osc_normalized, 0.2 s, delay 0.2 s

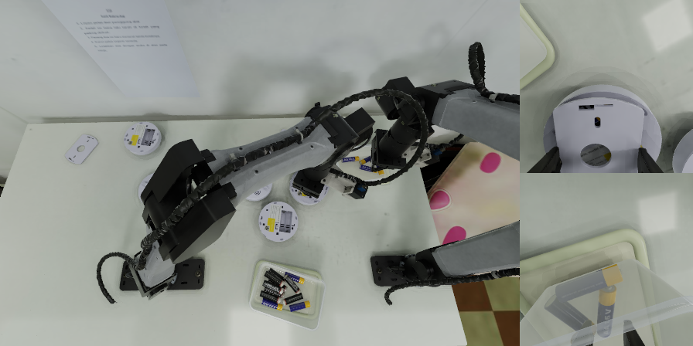R 268 -246 43, -12 -1 -99, -98 19 11, 24. L 214 -65 62, -6 -11 -99, -86 51 0, 59. Camera 43 73 624, 33 -1 -94, -2 -100 0

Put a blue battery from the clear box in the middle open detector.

[-0.004, -0.001, -0.036, 0.000, 0.000, 0.000, 0.48, 0.000, 0.000, -0.001, 0.000, 0.000, 0.000, -0.19]
